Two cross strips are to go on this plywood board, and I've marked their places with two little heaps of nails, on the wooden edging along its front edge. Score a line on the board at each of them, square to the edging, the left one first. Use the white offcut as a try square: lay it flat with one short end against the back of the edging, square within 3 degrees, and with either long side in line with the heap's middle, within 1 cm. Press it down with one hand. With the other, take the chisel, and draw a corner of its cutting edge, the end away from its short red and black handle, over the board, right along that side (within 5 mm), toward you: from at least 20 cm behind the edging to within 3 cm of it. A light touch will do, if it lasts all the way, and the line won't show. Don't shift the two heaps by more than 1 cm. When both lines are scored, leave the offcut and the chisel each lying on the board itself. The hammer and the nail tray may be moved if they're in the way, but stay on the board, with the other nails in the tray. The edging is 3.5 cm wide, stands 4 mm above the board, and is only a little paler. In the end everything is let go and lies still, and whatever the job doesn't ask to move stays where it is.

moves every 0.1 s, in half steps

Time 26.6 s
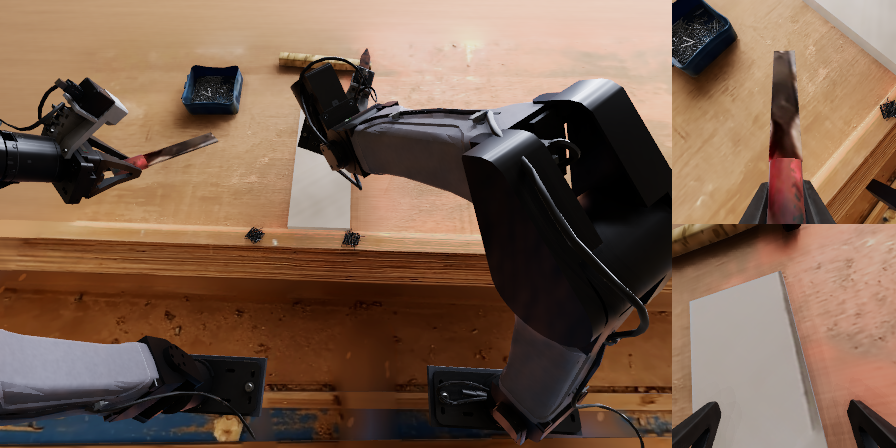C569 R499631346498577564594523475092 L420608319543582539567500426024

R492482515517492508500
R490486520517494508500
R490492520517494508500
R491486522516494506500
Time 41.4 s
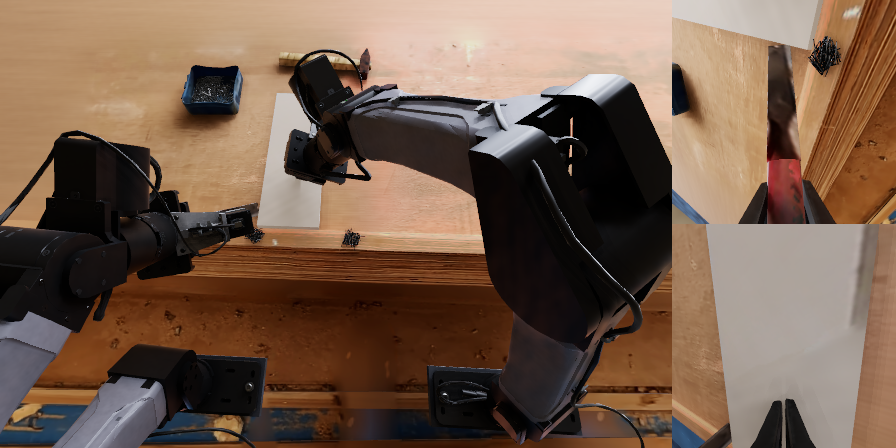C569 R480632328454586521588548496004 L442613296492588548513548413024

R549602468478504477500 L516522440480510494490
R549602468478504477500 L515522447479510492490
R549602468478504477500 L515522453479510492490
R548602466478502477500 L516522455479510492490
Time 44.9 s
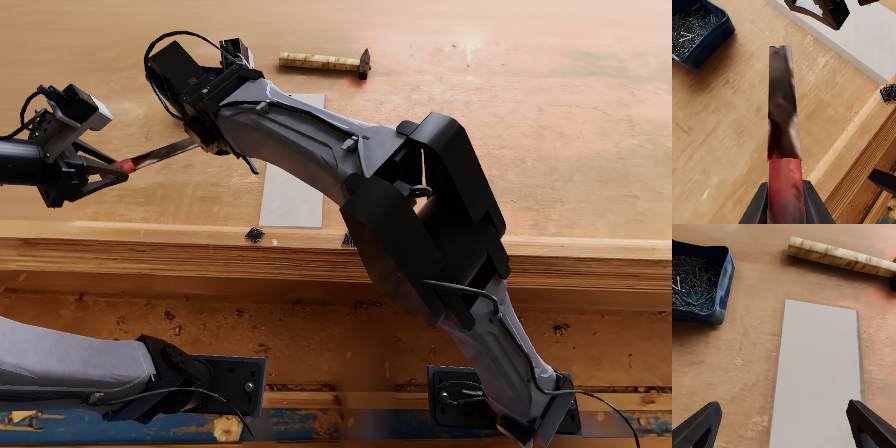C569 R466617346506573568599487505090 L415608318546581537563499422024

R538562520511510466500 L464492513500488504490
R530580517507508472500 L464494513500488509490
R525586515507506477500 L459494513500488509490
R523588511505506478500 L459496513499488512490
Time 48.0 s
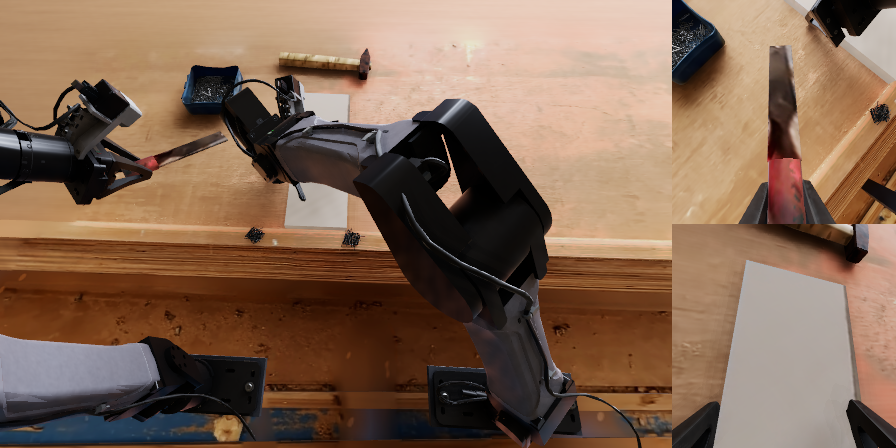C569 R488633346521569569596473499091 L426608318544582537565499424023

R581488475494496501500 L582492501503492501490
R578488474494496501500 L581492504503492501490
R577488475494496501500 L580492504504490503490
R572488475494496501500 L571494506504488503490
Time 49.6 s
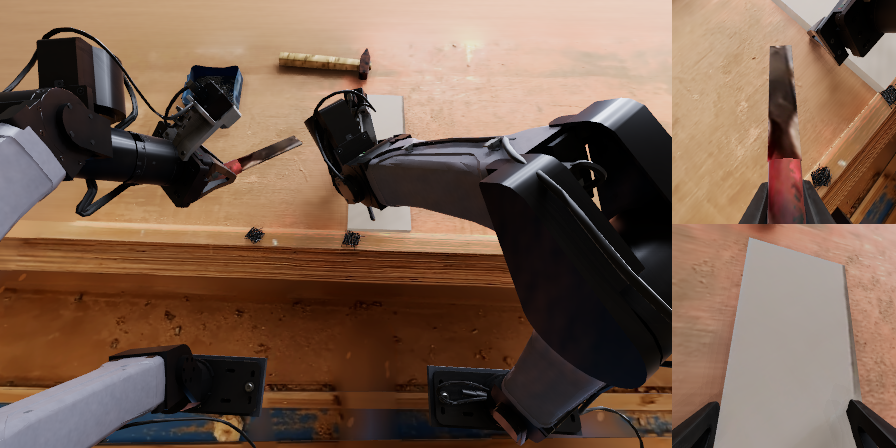C569 R514633338521571568596472500091 L457608316544583534566496425023

R516488488 L505492511509496505490
R511488490 L501490511511494504490
R507490492 L496490511511496504490
R507490492 L496490511511496504490
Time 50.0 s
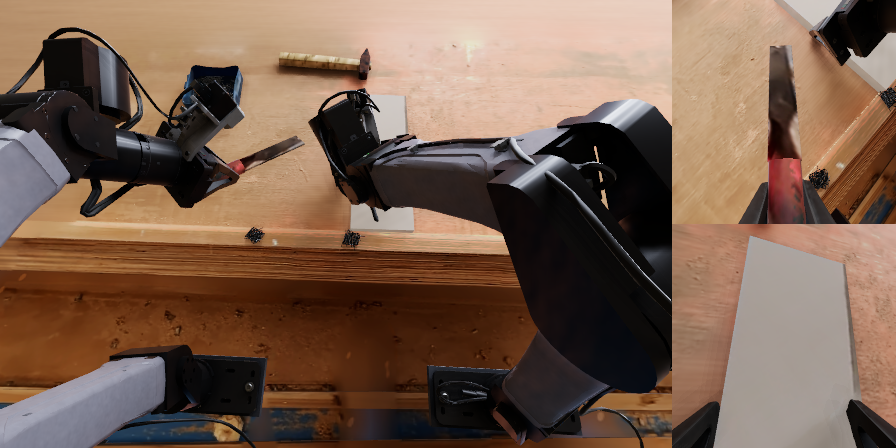C569 R515633338520571567596472500091 L458608316544583534567496426023

R506490493 L496490511511496504490
R504490494 L496490511511496504490
R500490496 L498492510508498503490
R497494499 L498494510
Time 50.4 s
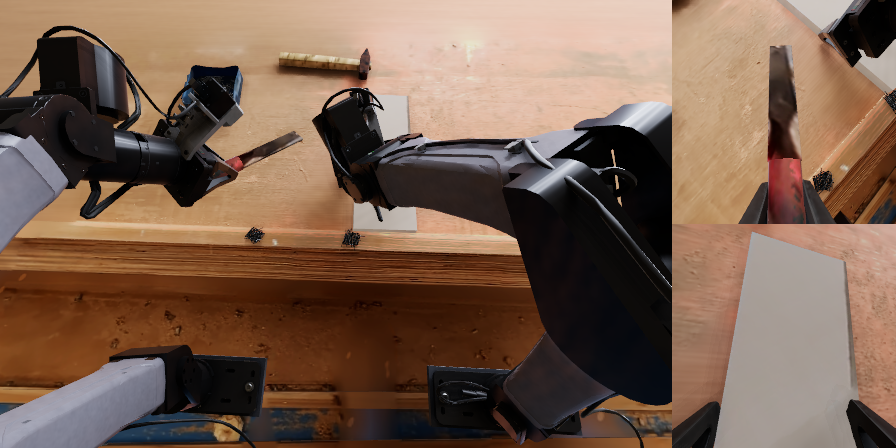C569 R517632337520573566596472502091 L458607317542582538568499426023

R498496501 L498498505
R497496504
R497498504
R497498504
R497498504
R497498504
R497498504
R497498504
R497498504
R497498504
R497498504
R497498504
R497498504
R497498504
R497498504
R497498504
R497498504
R479494503
R462492505
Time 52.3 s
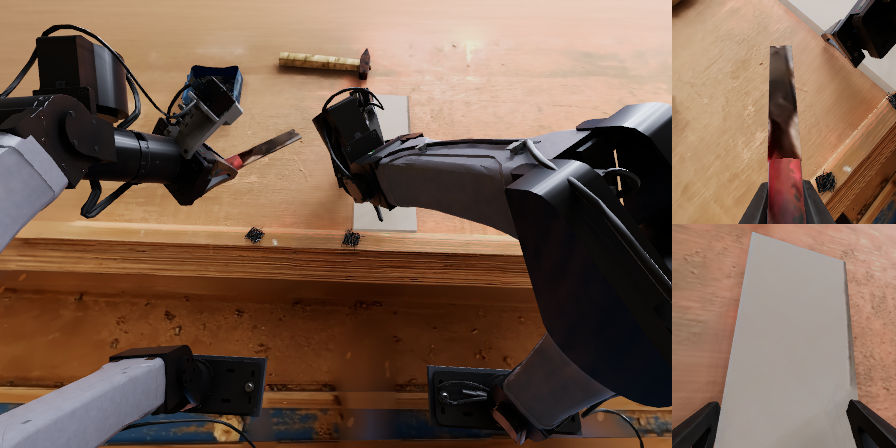C569 R516631337520572566596472502091 L458607317542582539568500427023

R459470506
R461456503
R484452494496504495500
R507448488495506494500
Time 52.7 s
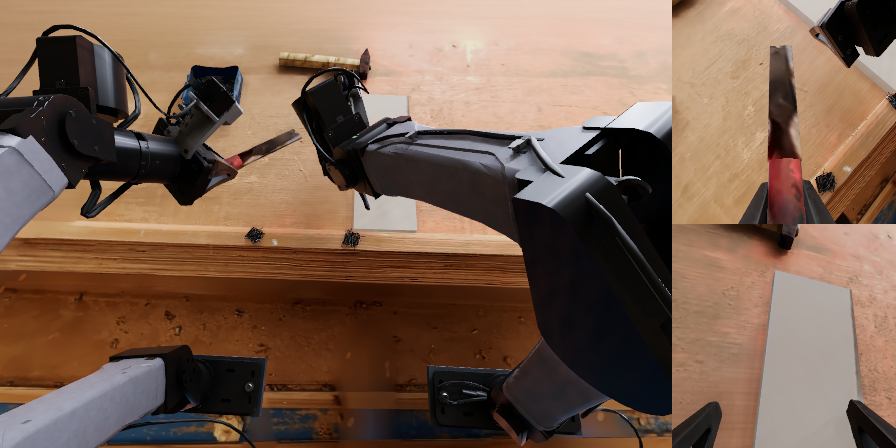C569 R510625339517571568597475502091 L458607317542582539568500427023

R521462483491504500500
R525470484489504510500
R529486482479502525460
R534504477470502539460
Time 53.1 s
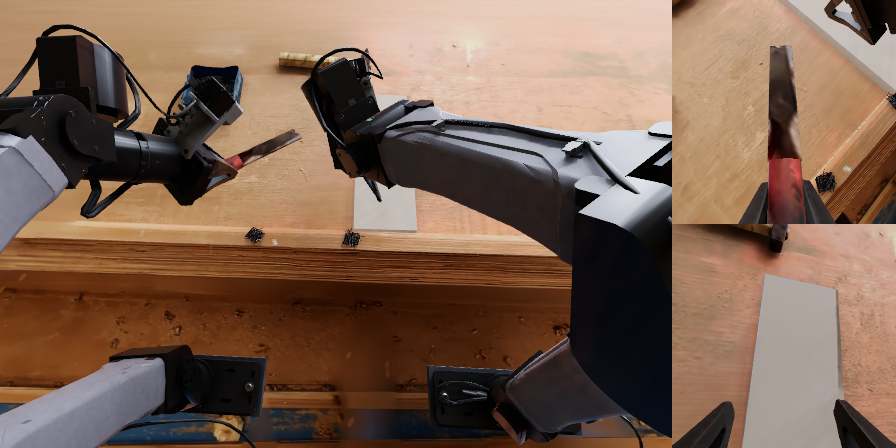C569 R514619338514575564598480502062 L458607317542582539568500427023

R535516466459500553460 L510498513502504508490
R527524454450496563460 L518496525503508516490
R520534444445492570464 L527492538506514526490
R510538438442490574484 L527492547507516534490
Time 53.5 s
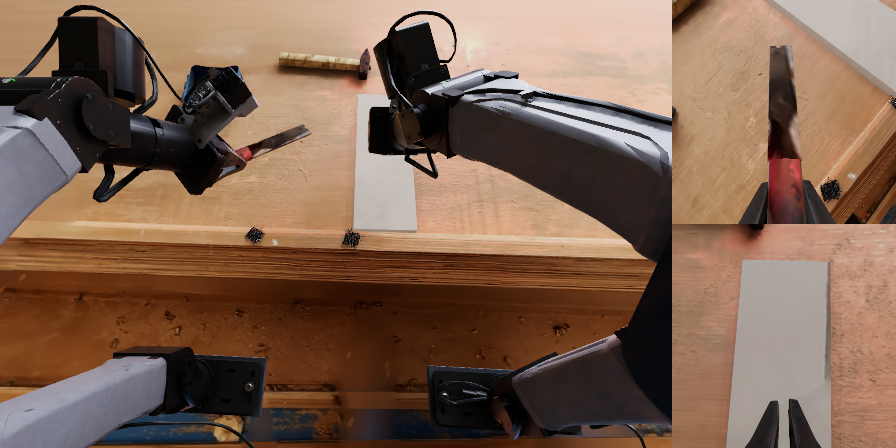C569 R523620337493586550600509500007 L462605321539584538563506422023

R501538436444488573500 L527492553509516542490
R492534435447486569500 L526494556510518550490
R483532440457486558500 L525496557509520556490
R477536447464486546500 L521498559510522559490
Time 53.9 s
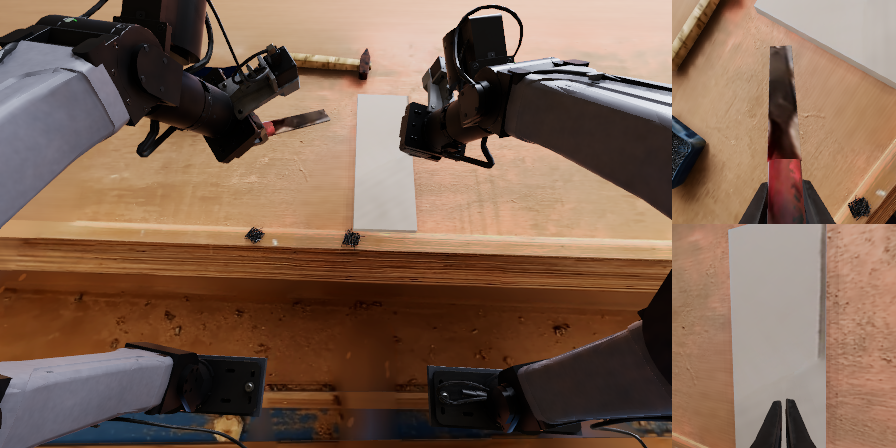C569 R528621334467587536593537495005 L470603332527588539550522416023

R474546455472486531500 L519498559510522559490
R473558457476486520500 L518498558509522562490
R478564462479490512500 L518496556508520560490
R483562473485492509500 L516496557509518557490
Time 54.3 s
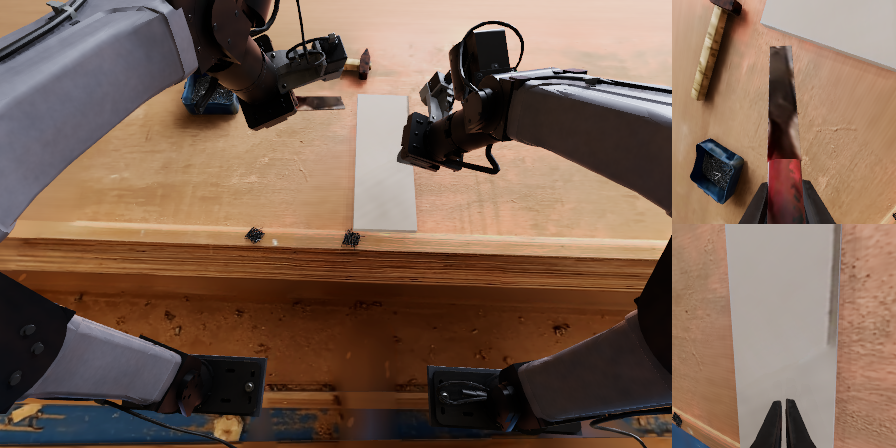C569 R526625330459587528590544495005 L479601342511590543531537413023

R485552483488492508500 L512498549507516552490
R487546486490494507500 L509500547505514548490
R487548482489494505500 L507502539504510540490
R491554476486494504500 L506504532503506534490
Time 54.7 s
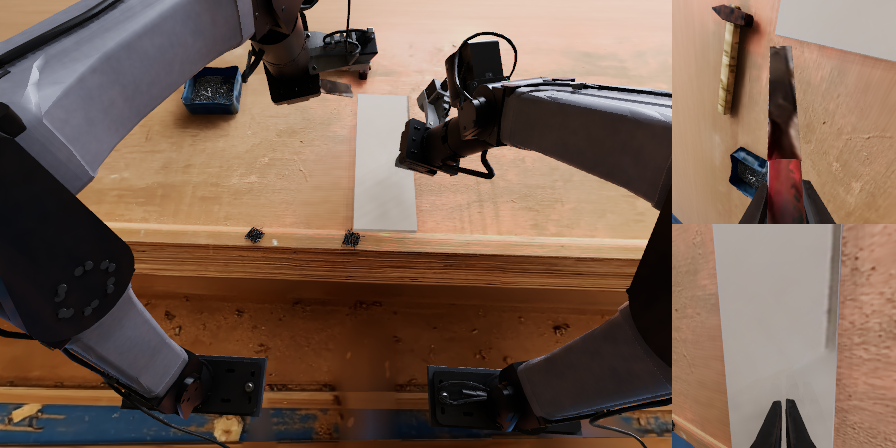C569 R526628330459587528589544495005 L484600350501589546518545413023

R496564464481496502500 L502518523499504527490
R500570458478496499500 L503530521499500521490
R502572453474496497500 L501544515498500519490
R506578446471496494500 L502548513499500516490
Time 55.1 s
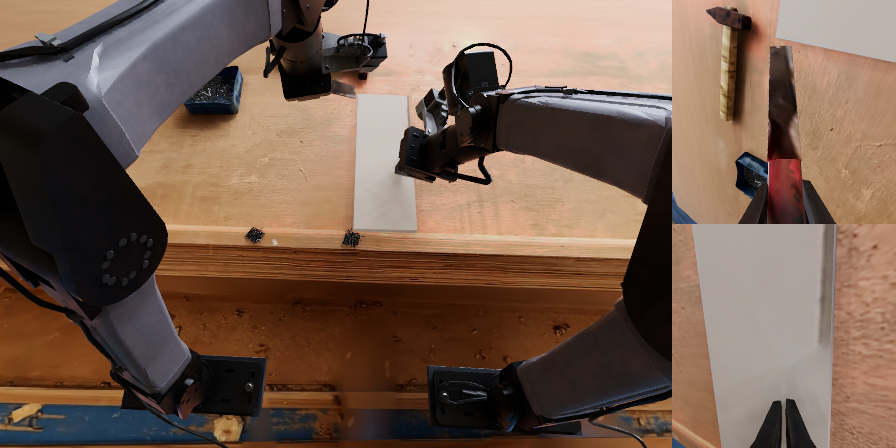C569 R526632329459587525590544494005 L487603354496589545514545412023

R509586440468498493500 L498534510502500513490
R513594434465498492500 L495518509504498509490
R513594434465498492500 L494512510506498508490
R513594434464498490500 L493512508504498509490
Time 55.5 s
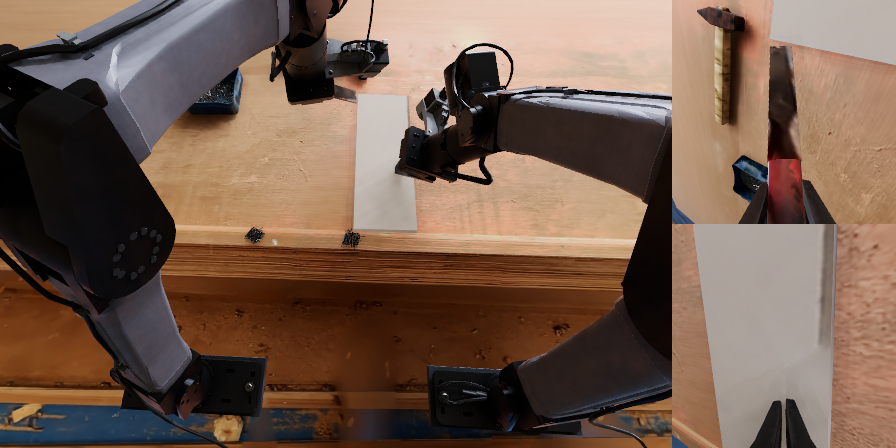C569 R526632329458587525589545494005 L488605354495590544513545411023

R513594434464498490500 L492512506504498509490
R513594434464498490500 L492512506504498509490
R513594434464498490500 L494514505502498510490
R513592434466498489500 L494514501501500506490
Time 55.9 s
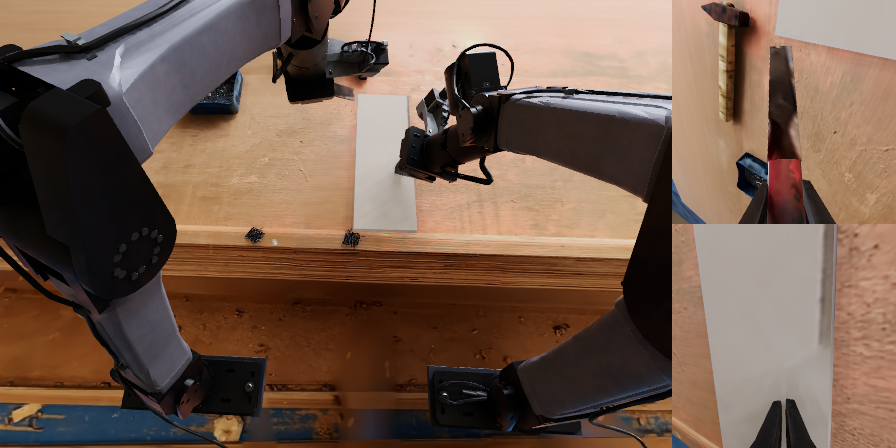C569 R526632329457587525589545494005 L487605355493588546512547413023

R513594434465498488500 L496512500
R513594434465498488500 L497508499
R513594434465498488500
R513594434466498489500
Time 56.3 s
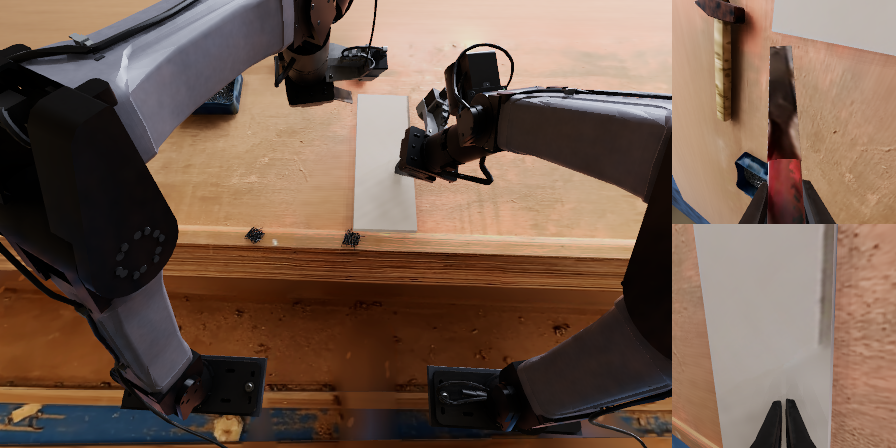C569 R526632329457587525589546494005 L487607355491588546512547413023

R513594434466498489500
R513594434465498488500
R513594434465498488500
R513594434464498488500
R513594434465498488500 L500510500
R513594434465498488500 L500522500
R513594434465498488500 L502530499
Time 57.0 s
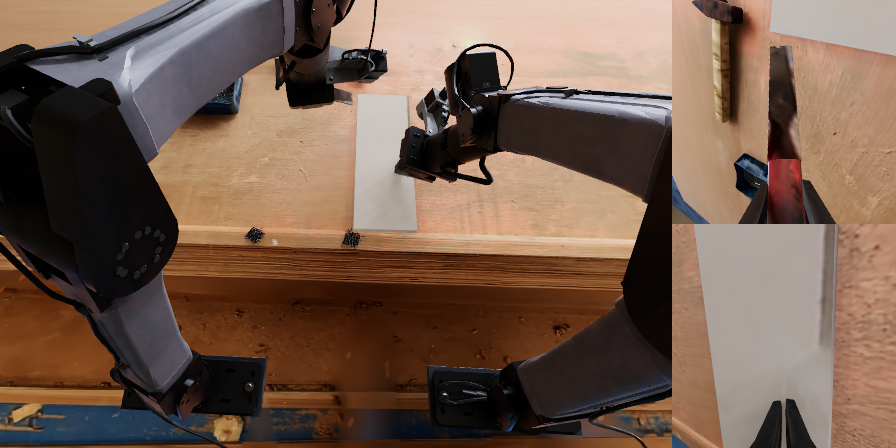C569 R526632329457587525589546494005 L487608355491588546511547412023

R513594434464498488500 L504534500
R513594434465498488500 L512532497498500501490
R513592434465498488500 L516532492496500500490
R513594434464498488500 L519530484491502500490
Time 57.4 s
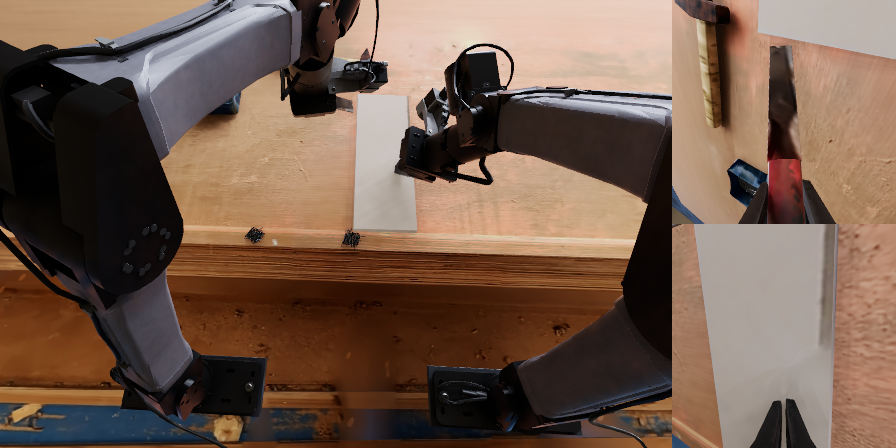C569 R526632329457587525589546494005 L488612355491588546510546412023

R513594434465498488500 L518538476487504502490
R513592434465498488500 L512542465483504501490
R513592434465498488500 L511546457481504502490
R513594434465498488500 L507546444481502502490
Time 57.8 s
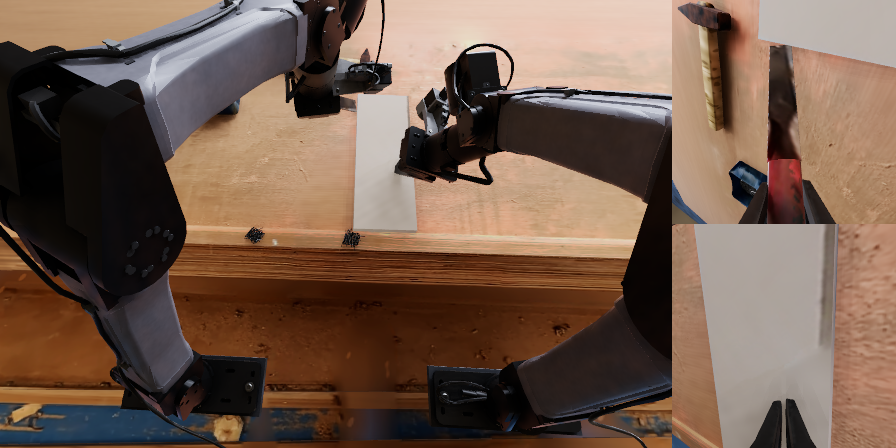C569 R526632329457587525589546494005 L489613355491588547510548413023

R513594434465498488500 L503544432479502503490
R513592434465498488500 L501542418478504501490
R513594434465498488500 L500540407477504502490
R513594434464498488500 L500538396474506501490
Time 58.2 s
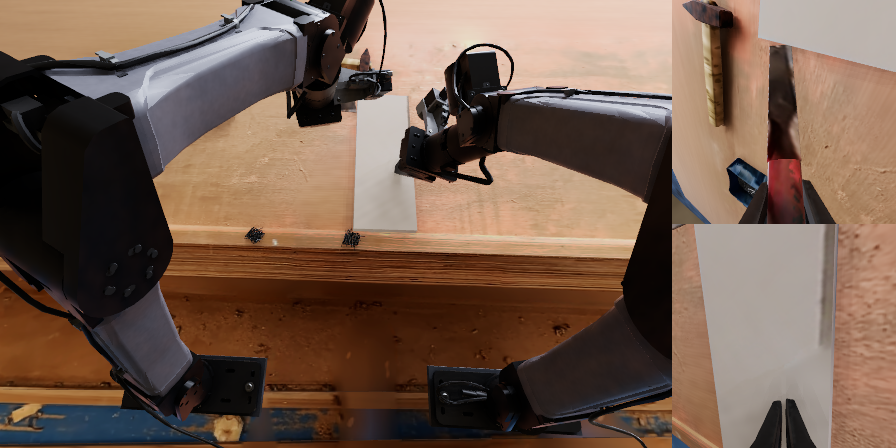C569 R526632329457587525589546494005 L489613352490585551513552416023

R513594434465498488500 L499534385470508503490
R513594434464498488500 L496532380469510504490
R513594434465498488500 L498530379469510504490
R513594434465498488500 L498530379469510504490
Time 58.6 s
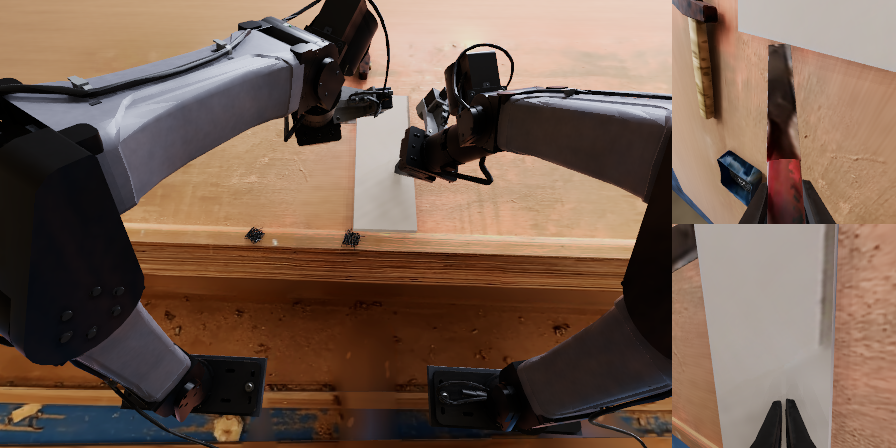C569 R526632329457587525589546494005 L488614346490585552513553416024

R513594434465498488500 L496530380469510504490
R513594434465498488500 L496528380468510502490
R513592434465498488500 L496528380468510502490
R513594434465498488500 L496526380468510502490
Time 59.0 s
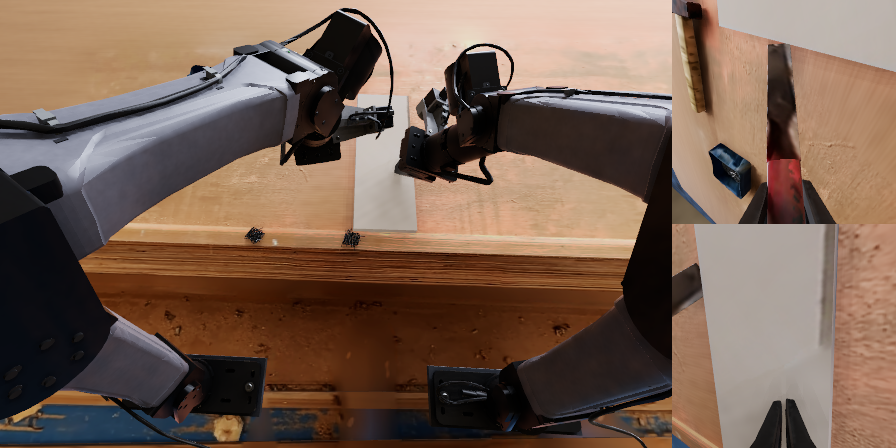C569 R526632329457587525589546494005 L488614336489585552513553416024

R513594434464498488500 L496526380468510502490
R513594434464498488500 L496526378468510502490
R513594434465498488500 L494526379468508502490
R513594434465498488500 L494526379469508499490
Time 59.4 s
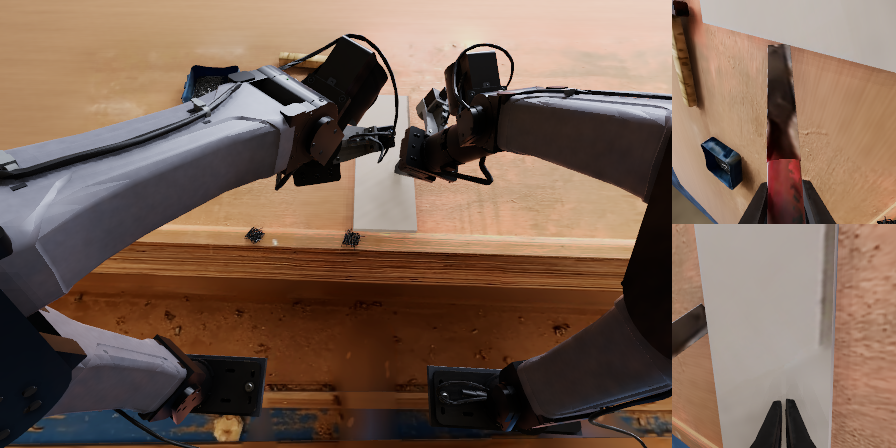C569 R526632329457587525589546494005 L488614328489585552512553416024

R513594434464498488500 L492524380469508499490
R513594434464498488500 L492524380470508501490
R513594434464498488500 L494524384470508501490
R513594434465498488500 L492522384470508501490
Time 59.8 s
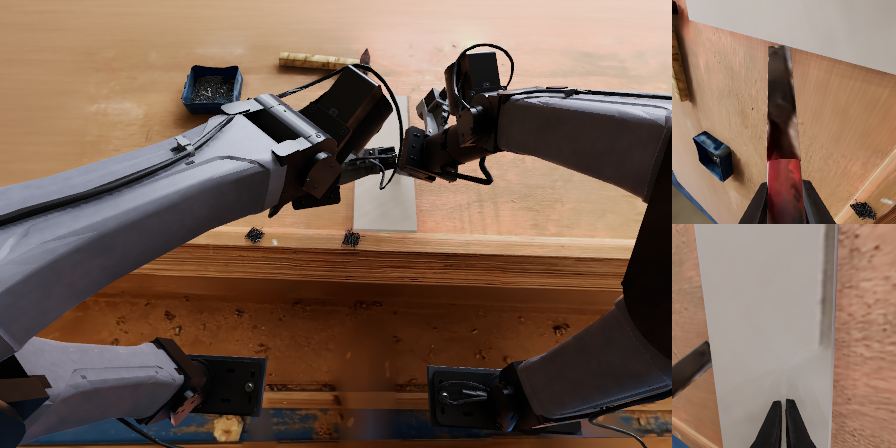C569 R526632329457587525589546494005 L488613319489585552512553416024

R513594434465498488500 L491524383468508502490
R513594434464498488500 L489522383468508502490
R513592434465498488500 L489522383470508501490
R513592434465498488500 L487524384470508501490
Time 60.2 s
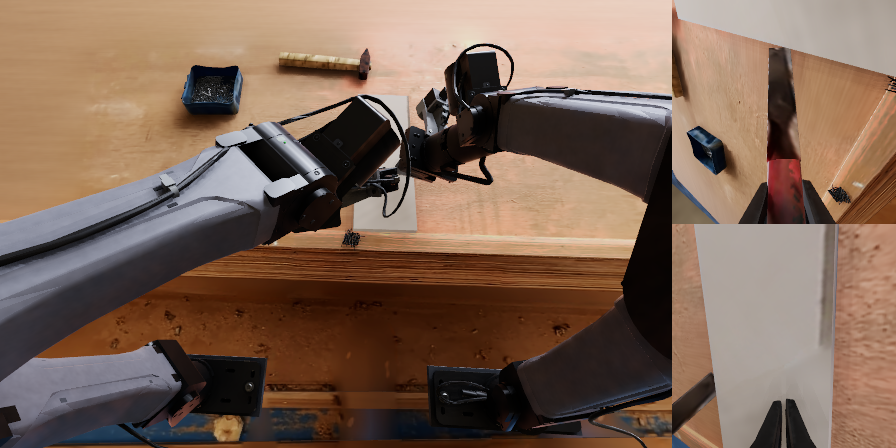C569 R526632329457587525589546494005 L488613311489584552512554416024

R513594434464498488500 L487522384470508501490
R512594432464498488500 L486522387470506501490
R513594434465498488500 L485522390470506501490
R513594434465498488500 L484524406470506501490
